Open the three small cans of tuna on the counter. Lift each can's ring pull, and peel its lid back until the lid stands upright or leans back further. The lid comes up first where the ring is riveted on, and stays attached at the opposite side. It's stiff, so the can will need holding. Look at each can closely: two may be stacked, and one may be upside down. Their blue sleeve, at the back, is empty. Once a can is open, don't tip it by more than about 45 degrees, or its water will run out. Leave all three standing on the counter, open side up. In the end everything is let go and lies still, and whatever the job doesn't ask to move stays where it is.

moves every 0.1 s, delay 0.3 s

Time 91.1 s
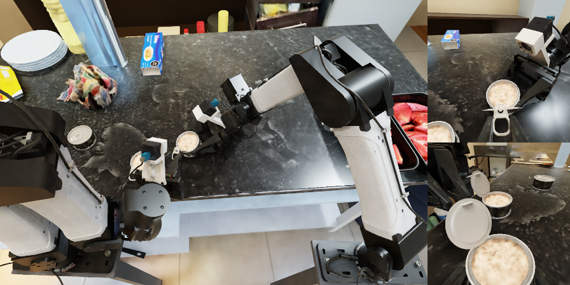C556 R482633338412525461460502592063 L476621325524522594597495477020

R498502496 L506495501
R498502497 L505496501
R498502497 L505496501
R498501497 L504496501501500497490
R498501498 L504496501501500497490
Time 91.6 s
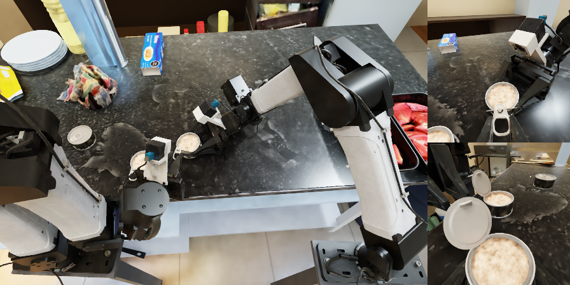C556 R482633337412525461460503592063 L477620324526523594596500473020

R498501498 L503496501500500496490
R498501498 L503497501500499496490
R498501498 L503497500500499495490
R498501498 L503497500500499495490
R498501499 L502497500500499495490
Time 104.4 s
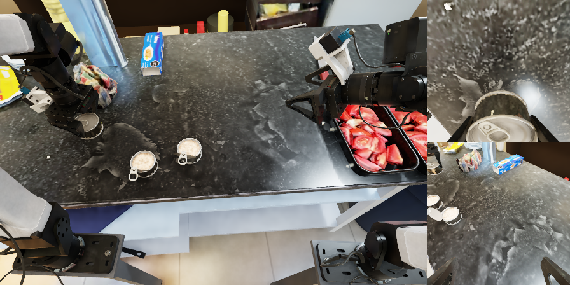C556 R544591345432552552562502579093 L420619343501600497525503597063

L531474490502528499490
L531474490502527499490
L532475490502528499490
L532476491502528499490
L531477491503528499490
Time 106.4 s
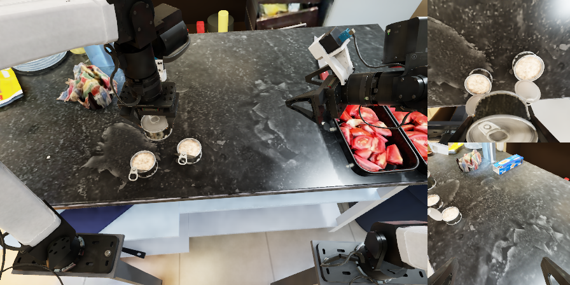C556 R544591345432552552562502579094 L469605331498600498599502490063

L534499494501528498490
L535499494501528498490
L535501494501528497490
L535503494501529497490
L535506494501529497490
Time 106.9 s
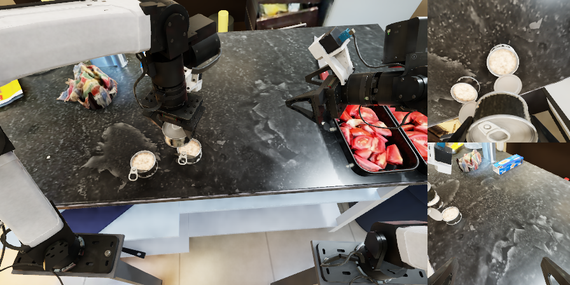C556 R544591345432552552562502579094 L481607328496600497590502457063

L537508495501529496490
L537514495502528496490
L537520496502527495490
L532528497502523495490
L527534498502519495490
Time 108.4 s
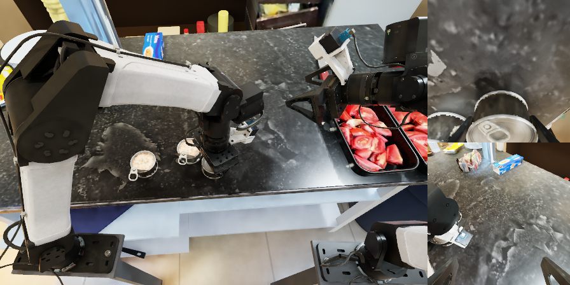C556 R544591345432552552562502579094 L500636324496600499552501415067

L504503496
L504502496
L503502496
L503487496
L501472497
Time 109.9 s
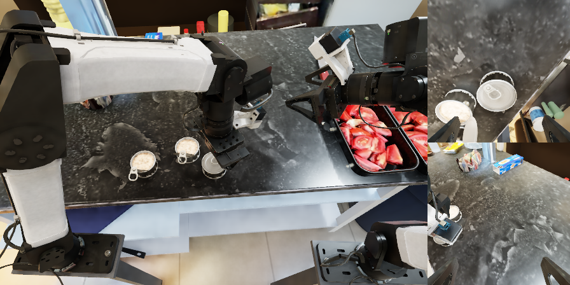C556 R544591345432552552562502579094 L502618324501600502552501415088

R492508496500493502500 L498468497520482483483
R485517491501485505500 L501473501520482482489
R479525487501478507500 L503478503521481481483
R476525485503475508500 L504480505522480479488
R475519485506474509500 L505482505523480478484
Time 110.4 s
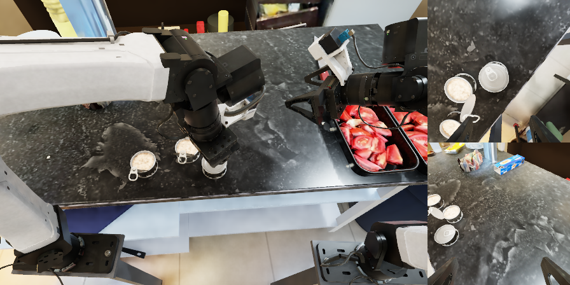C556 R543593344429552548558503581094 L499607317513597521564508423060

R474516485507473509500 L505482506523480477489
R473516483507472510500 L506484507523480476489
R472517482507471510500 L506485508524479475494
R472515482507471511500 L505490508524479475500
R473513484507471511500 L505494508524479474500
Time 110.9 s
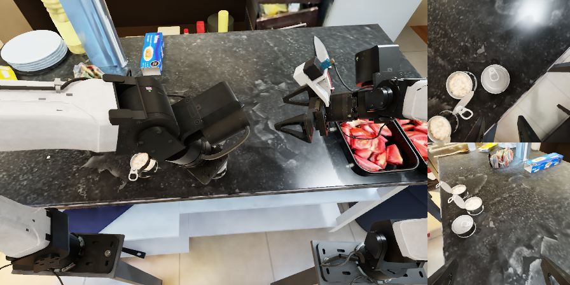C556 R535606339414545524532510594094 L497608313522587544576512437036

R474513483506472511500 L505503508522479474500
R476513481505473511500 L506508509521480474500
R482508481503480509500 L508501510517484477500
R483508480502482509500 L509492511512488481500
R484508481500484508500 L510480512509491484500
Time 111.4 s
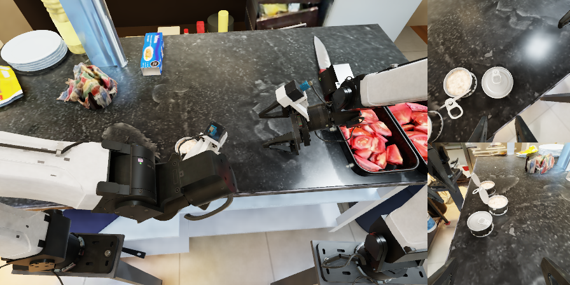C556 R526616335407535495497506600094 L495617311527570567587511453033

R484509484499485507500 L508479510506493487500
R486509485498489505500 L505484507505495491500
R489505486497493504500 L503486506504496493500
R491504488497495503500 L503487506504496493500
R491504491496497502500 L502489504503497494500
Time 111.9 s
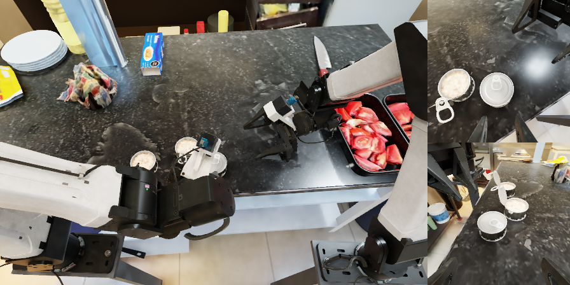C556 R520623331407529478477501597094 L496618312529561574591505460033

R492505493496497502500 L502491503502498496500
R492505493496498502500 L501494502
R492506493495498501500 L500496501
R492505494495498501500 L500498500
R494504493494498501500
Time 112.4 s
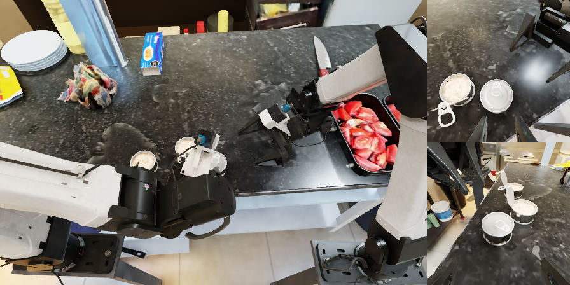C556 R518625329407528474473499596094 L497616314529557577593502463033

R496502493494499500500
R497500494495499500500
R497498495495499501500
R497498494495499500500
R497498494494499500500
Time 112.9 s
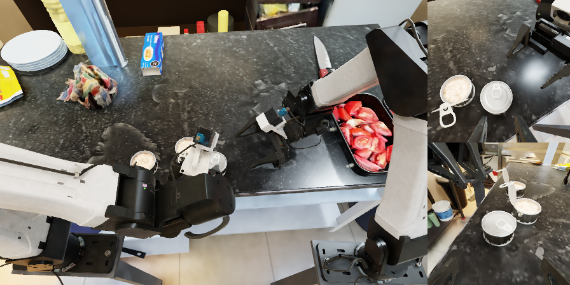C556 R517627329408527473472498596094 L497615314530557577593501463033

R498499495495499500500
R499499496495500500500
R500499499497500500500
hold
hold
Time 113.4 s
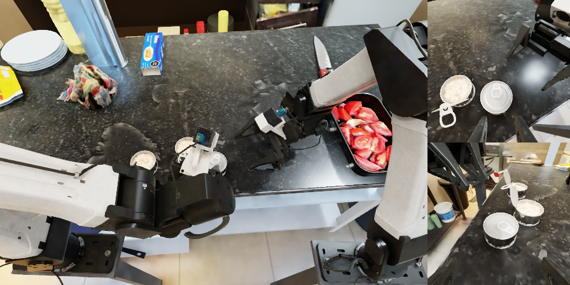C556 R516627327408526471471501596094 L497615314530557577593501463033

hold
hold
hold
R490507498501501500500
R480512495
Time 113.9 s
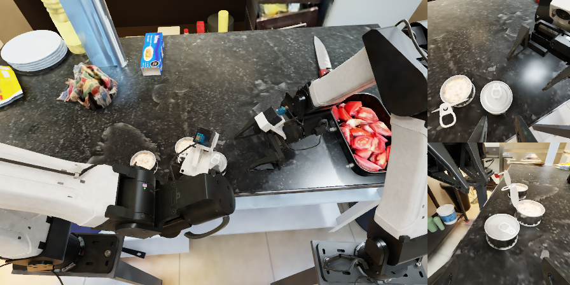C556 R516626327408525471471503596094 L497615314530557577593501463033

R472516493501502500500
R471512499503504501500
R478504509506505502500
R480498514507505503500
R481499511505505501500
R482500507505504500500
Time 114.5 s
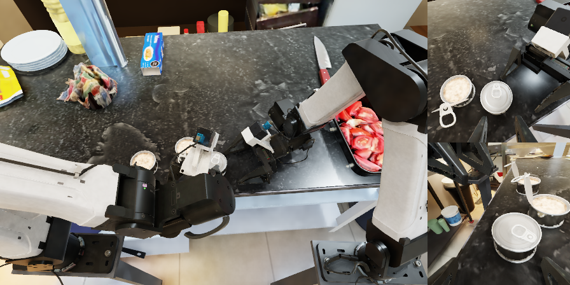C556 R508633321408525469470507595094 L497615314530557577593501463033

R487501507505503499500
R489502509505504499500
R491503508505504499500
R491505505504504499500
R491505503504503498500
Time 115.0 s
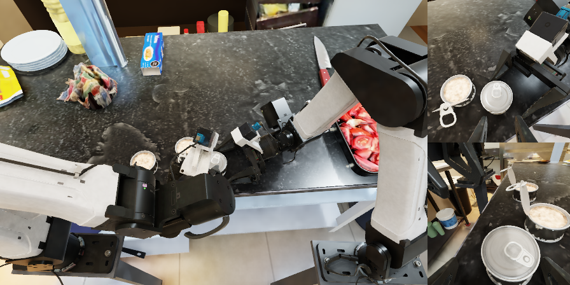C556 R503633322407523471471506596094 L497615314530557577593501463033

R491505504504503498500
R492504505504503498500
R495504506504504499500
R497504506504504499500
R499504506504504499500
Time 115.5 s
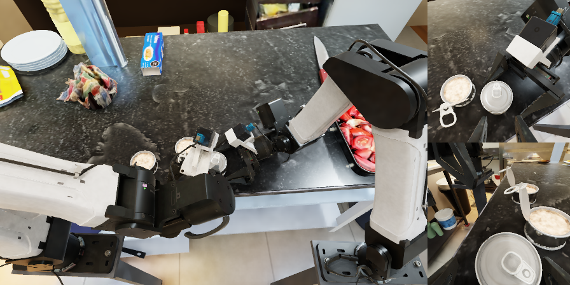C556 R499633321407524470471506596094 L497615314530557577593501463033

R499504505504503498500
R500504505503503498500
R500504505503503498500
R500503504503503498500
R500503503502502499500
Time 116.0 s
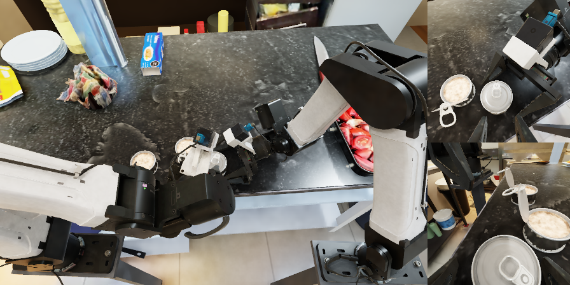C556 R499634322407524471472505596094 L497615314530557577593501463033

R500502502
hold
hold
hold
hold
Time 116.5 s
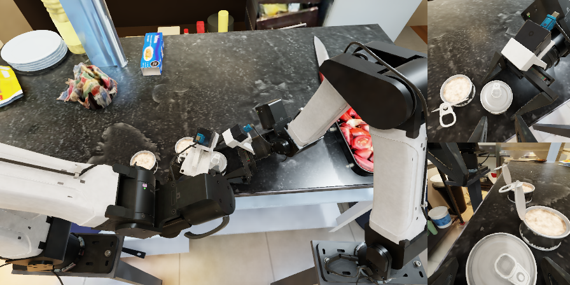C556 R498634323407526474474502597094 L497615314530557577593501463033

R501500499499500500460
R501500499499500500460
R501500499500500500460
R501500499500500500460
R501500499500500500460
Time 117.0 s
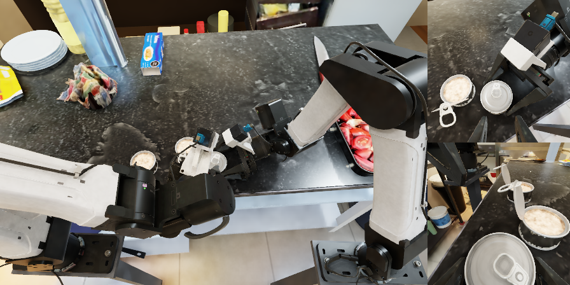C556 R498634323407526475474503597063 L497615314530557577593501463033

R501500499500500500460
L498508509499501499500
L496515517499502499500
L496518519499503499500
L501517516499504498500
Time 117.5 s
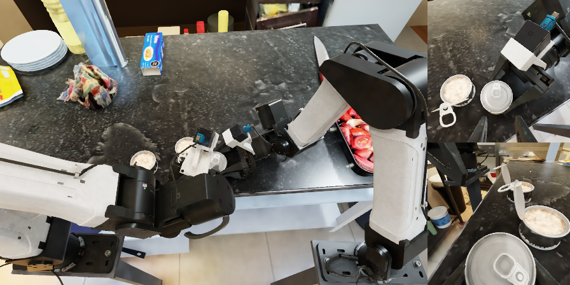C556 R498634323407526475474502597063 L497615314530557576593501463033

L508513512499505496500
L510511511499504495500
L508508508499503495500
L508507506499503495500
L506507505499502496500
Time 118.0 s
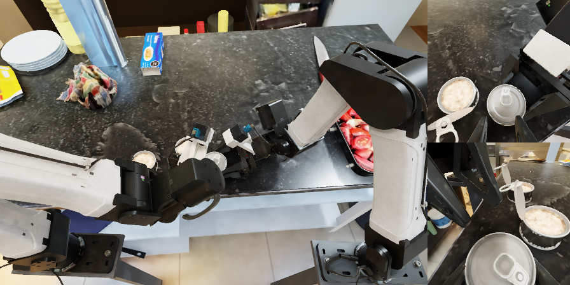C556 R498634323407525475474502597063 L495622321531559575593499462033

L505508506499502496500
L504509506499502497500
L504508506499501497500
L504507505500501497500
L504504503
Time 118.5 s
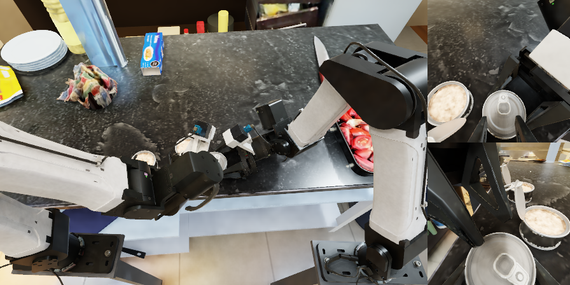C556 R498634323407525475474502597063 L497624323534559573592495461033

L502503502
L501502502
L500503501
L499503501
L499503501
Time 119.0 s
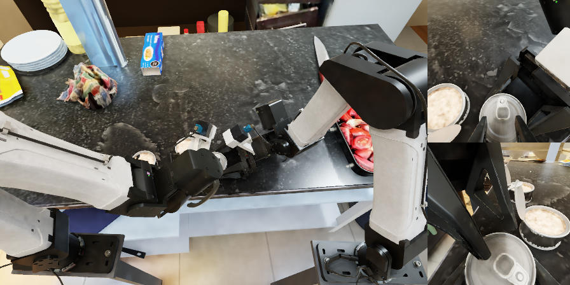C556 R498634323407525475474502597063 L498625324536559572592492461033

L499503501
hold
hold
hold
hold
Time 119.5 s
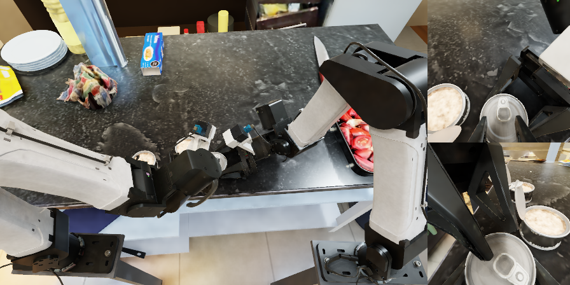C556 R498634323407525474474502597063 L498626324536559572592492461033

hold
hold
L502504503500501502500
L505506505500501504500
L505506505500501503500
L508502505500501502500
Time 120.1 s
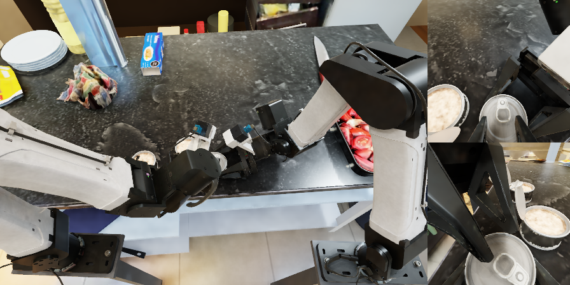C556 R499634322407525474474502597063 L498626324537558572591492460033

L510499505501502501500
L510500505
L508501504
L507502503
L505504503
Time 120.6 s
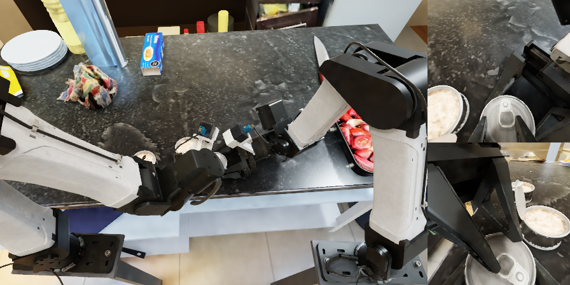C556 R499634322407525474474502597063 L499629326535560572591497459033

L504505502
L502504501
L501505500
L501505500498500503500
L500505500498500503500
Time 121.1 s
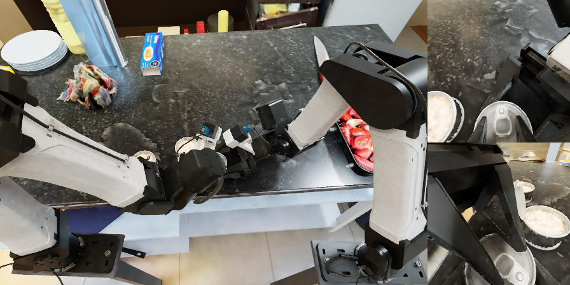C556 R499634322407526474474502597063 L500630327536558573591496458033

L500505499498500503500
L500505499498500503500
L499505499498500503500
L498505498
L498504498
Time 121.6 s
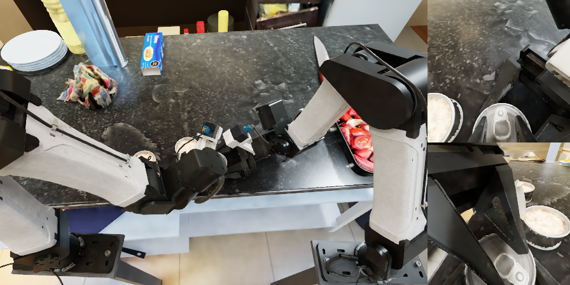C556 R499634322407526474474502597063 L501630327536558573591496459033

L498504498
L498504498
L498504498
L498504498
L497504496
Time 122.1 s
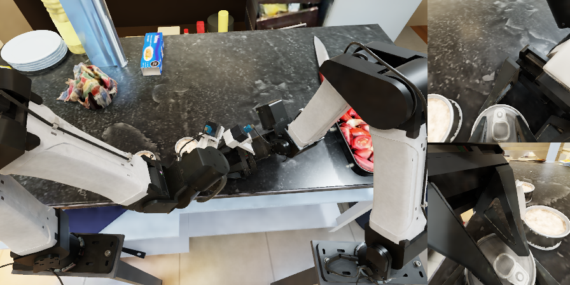C556 R499634322407526474474502597063 L501630328535559573591497459033

L496504495
L496504495499500501467
L495504496499500501467
L496504496499500501481
L496504496499500501481
L496504496499500501481
L496500496492500504490
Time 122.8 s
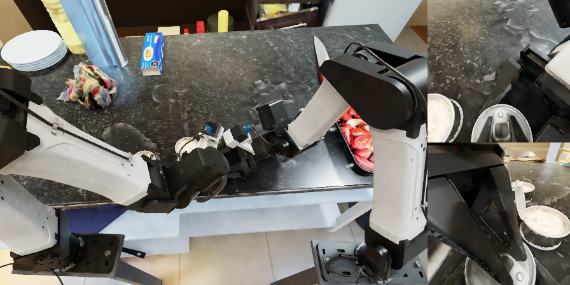C556 R498634322407526474474502597063 L501630328535559573591497459020

L496497496484500506490
L497495497478500509490
L497495496475501510490
L497495495481502507490
L497496495489501504490
L497496496496502502514
L498495497498501501511
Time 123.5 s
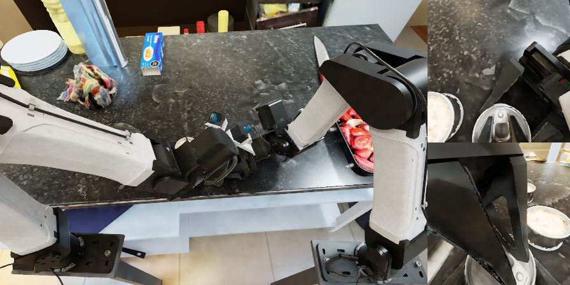C556 R498634322407525474473502596063 L501630327528577557592496461020

L498495498499501501510
L501492501
L502492502
L503493503
L505494505509500494500
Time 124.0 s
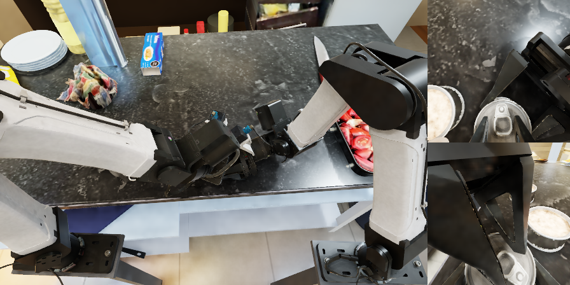C556 R498634322407526474473502596063 L499631326526581553592497460030

L507496506517500491500
L506498508524500488500
L506499509527500487500
L506500509520499490500
L505502508512499493500
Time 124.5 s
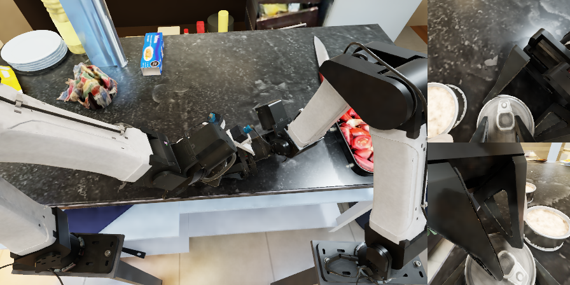C556 R498634322407526474474502596063 L499630326529574560591498459030

L504503506506499496500
L501503503503499498500
L500504502
L500504502
L500504502
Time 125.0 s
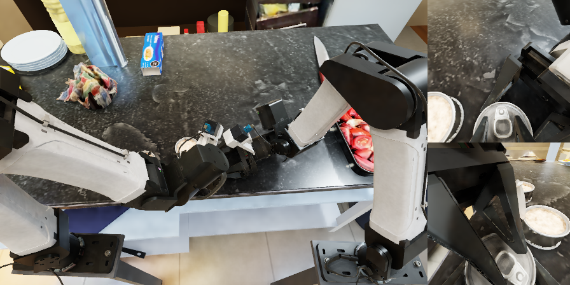C556 R499634322407526475474503597063 L500630327535562571591496459030

L499504501
L498504500
L498504499
L497504499
L497504499
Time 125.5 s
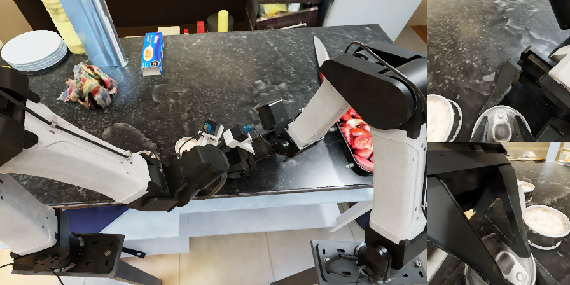C556 R499634322407526475474503597063 L501630328535559572591495459030

L497504499
L497504499
L498504498
L497504497
L496504495
L496504495499501502470
L496504496499501502470
L497503497499501502481
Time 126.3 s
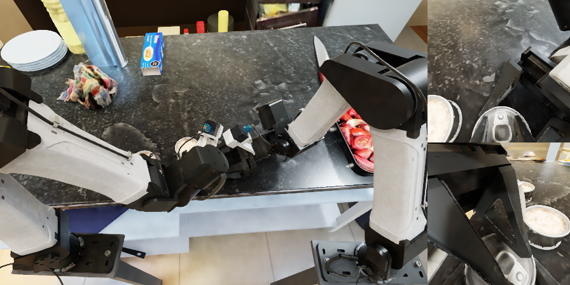C556 R499634322407526475474503597063 L501630328536559573591495459030

L496504496499501502481
L497504496499501502481
L497503496493501504490
L497501497488501507490
L497499498483500508490
L498498497480501509490
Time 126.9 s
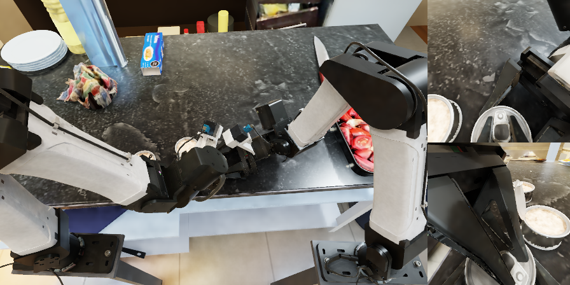C556 R498634322407526474474503597063 L501630328536559573591495459020

L495486497487500507490
L493475497494499504490
L491463498501497502490
R502500503 L491452502505496501490
R505501505 L493443505509496500490
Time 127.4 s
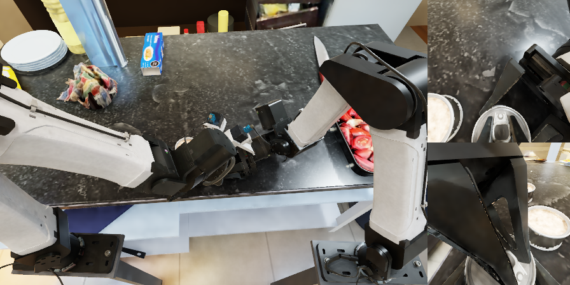C556 R498634321407526473473503596063 L500630327530574561592495461020

R508505507501503499490 L495436507511496498490
R510510508500504497490 L498432507513496498490
R512515508499505495490 L502429507513496497490
R514521508498507493490 L503428503513497498490
R514526509496509491490 L503426499512497497490
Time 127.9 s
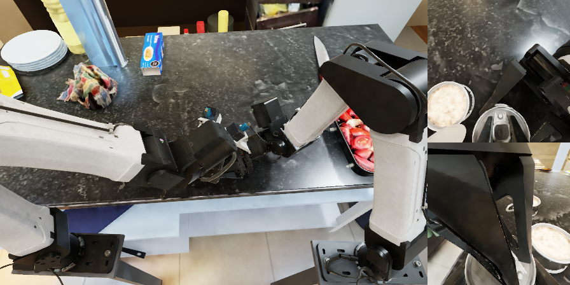C556 R495629320407520468467498594063 L497624326524576560594497466020

R514530510495510489490 L501427492513499496490
R514533511494511487490 L499431486513500495490
R514533513494512487490 L499438481515500494490
R514533514494512487490 L499445479516501493490
R513532514494512487490 L501453478517501493490
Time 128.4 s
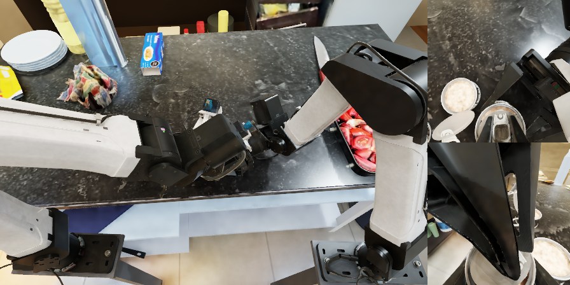C556 R495626319408516465463493593063 L496615323519575563595501470020

R512532516494512487490 L501459477517501492490
R512532517494513486490 L502465476517502492490
R512532519495513486490 L502469475517503491490
R512531521495514486490 L504474474516504491490
R511530523496514487490 L506478474515504491490
